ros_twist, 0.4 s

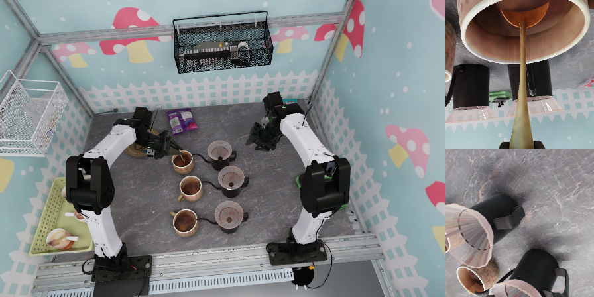R 361 -189 180, 18 41 -89, -36 -82 -45, 39. L 387 95 138, -1 -74 -67, 99 -11 11, 16. Camera -137 -48 933, 55 -3 -84, -8 -100 -2

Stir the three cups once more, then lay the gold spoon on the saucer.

right_twist: {linear: {x: 0.000, y: 0.000, z: 0.000}, angular: {x: 0.00, y: 0.00, z: 0.00}}
right_gripper: {position: 0.040}
left_twist: {linear: {x: -0.002, y: -0.046, z: 0.000}, angular: {x: 0.00, y: 0.01, z: 0.01}}
left_gripper: {position: 0.000}
